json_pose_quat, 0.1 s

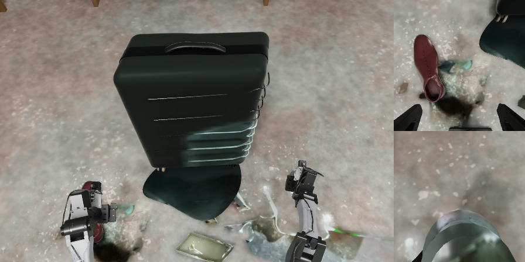R 447 -452 100, 58 -11 -81, -18 -98 1, 49. L 269 366 300, 45 0 -90, 0 -100 0, 92. Camera 16 -13 1436, 46 1 -89, 0 -100 -1
{"right": {"position": [0.447, -0.452, 0.100], "rotation": [0.031, 0.946, -0.084, 0.310], "gripper": 0.049}, "left": {"position": [0.269, 0.366, 0.300], "rotation": [0.002, -0.973, 0.002, -0.229], "gripper": 0.092}}

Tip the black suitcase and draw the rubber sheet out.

{"right": {"position": [0.501, -0.467, 0.100], "rotation": [0.024, 0.954, -0.087, 0.286], "gripper": 0.028}}
